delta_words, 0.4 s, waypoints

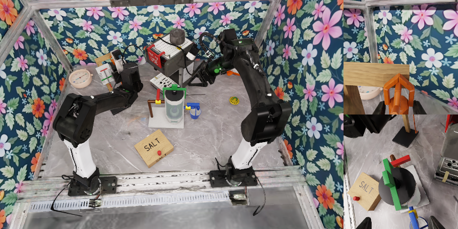R 78 576 523, -75 66 9, 33 25 91, 58. L -270 616 661, -63 0 78, 78 1 63, 29. Camera 875, -1 85 53, 100 1 0

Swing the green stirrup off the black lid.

R left 26 down 2 away 18 tipaway 13 ccw 11 tipleft 4 close 39 L right 0 open 1
